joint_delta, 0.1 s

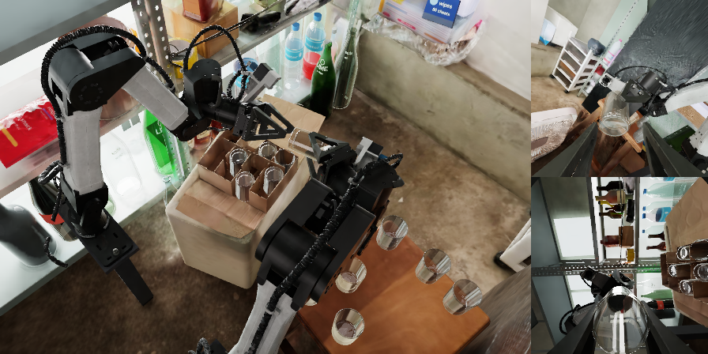R joints 9 118 53 60 -69 89, 408 -9 277, 22 98 -3, -6 -1 -100, 51. L joints -4 108 40 66 63 -37, 386 51 292, 38 -92 -1, -72 -31 62, 59. Camera -32 -327 960, 39 40 -83, 72 -69 0

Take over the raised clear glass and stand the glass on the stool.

R448449515309468364458 L539454500345537594501
